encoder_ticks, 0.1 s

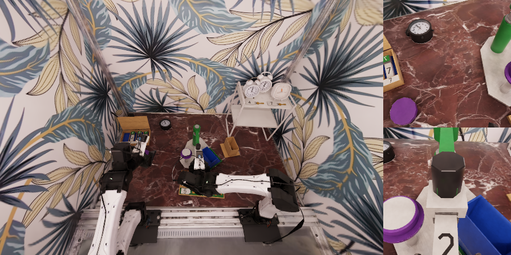R joints 75 97 66 -30 62 56, 241 8 171, 90 -1 -43, 0 -100 3, 40. L joints 3 43 49 -42 19 13, 259 263 250, 77 -28 -57, -35 -94 -1, 60. Camera -94 68 887, 62 -3 -79, -1 -100 3
2902,3151,2796,1710,2752,2686,40,2084,2533,2610,1571,2259,2194,60

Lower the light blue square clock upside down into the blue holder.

2930,3148,2810,1646,2763,2745,40,2084,2533,2610,1571,2259,2194,60
